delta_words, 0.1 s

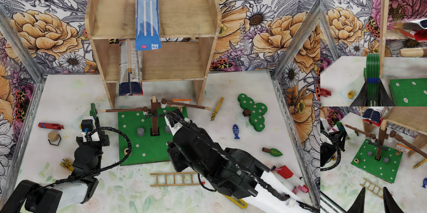R 47 628 273, -37 69 62, 86 0 52, 30. L -229 763 412, -9 3 100, 100 3 9, 14. Camera 926, 1 85 53, 100 -1 0

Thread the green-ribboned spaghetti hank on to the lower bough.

R right 0 close 1 L right 10 up 24 away 1 tipaway 5 tipright 2 close 4
